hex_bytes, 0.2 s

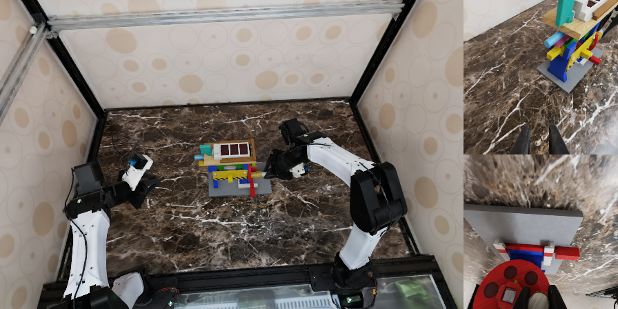R 124 839 459, -50 87 3, 6 7 -100, 15. L -233 726 376, 59 53 61, 72 0 -69, 19. Camera 927, 0 84 54, 100 0 0

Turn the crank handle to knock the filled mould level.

81A7F77EE7F983F804DBD800800800800800800CC9
